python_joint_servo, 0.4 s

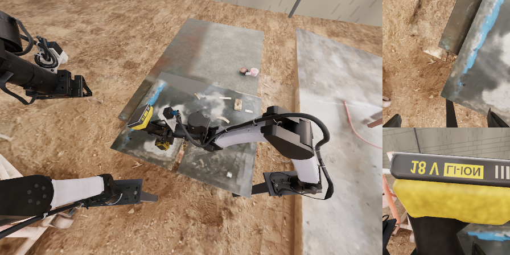R joints 66 132 78 53 -13 7, 220 211 173, 19 98 -1, 97 -19 -13, 44. L joints 14 78 97 -85 6 10, 272 428 316, 43 0 -90, 4 -100 1, 82. Camera -48 83 648, 49 -5 -87, -5 -100 2
right.servo_j([1.150, 2.303, 1.368, 0.922, -0.227, 0.122])
right.gripper.move(0.044)
left.servo_j([0.237, 1.361, 1.701, -1.488, 0.109, 0.181])
left.gripper.move(0.082)

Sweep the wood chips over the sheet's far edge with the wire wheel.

right.servo_j([1.028, 2.382, 1.440, 0.852, -0.327, 0.143])
right.gripper.move(0.000)
